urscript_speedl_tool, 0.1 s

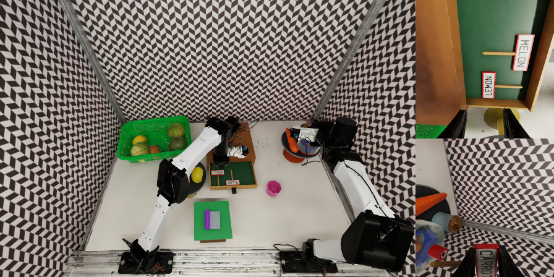R 415 597 556, 0 34 94, 3 -94 34, 25. L 45 753 482, 6 100 6, 5 6 -100, 41. Camera 892, -1 77 63, 100 2 0

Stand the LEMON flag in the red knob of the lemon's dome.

speedl(in_tool([-0.039, 0.005, 0.012, -0.28, 0.00, 0.00]), a=5) # right
rq_move(255) # right
speedl(in_tool([-0.003, 0.002, 0.002, -0.02, -0.01, 0.00]), a=5) # left
rq_move(144) # left
